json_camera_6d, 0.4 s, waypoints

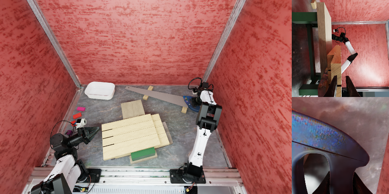R 416 60 1063, 12 37 92, 98 -17 -6, 28. L -281 186 744, 85 -40 33, 1 -63 -77, 12. Camera 885, 0 -64 -77
{"right": {"position": [0.416, 0.060, 1.063], "rotation": [-0.135, -0.915, 0.380, 0.984, -0.170, -0.061], "gripper": 0.028}, "left": {"position": [-0.281, 0.186, 0.744], "rotation": [-0.522, -0.662, 0.537, 0.006, -0.633, -0.775], "gripper": 0.012}}

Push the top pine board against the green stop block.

{"right": {"position": [0.416, 0.060, 1.063], "rotation": [-0.136, -0.915, 0.381, 0.983, -0.172, -0.062], "gripper": 0.000}, "left": {"position": [-0.275, 0.190, 0.744], "rotation": [-0.514, -0.657, 0.552, -0.004, -0.641, -0.767], "gripper": 0.012}}
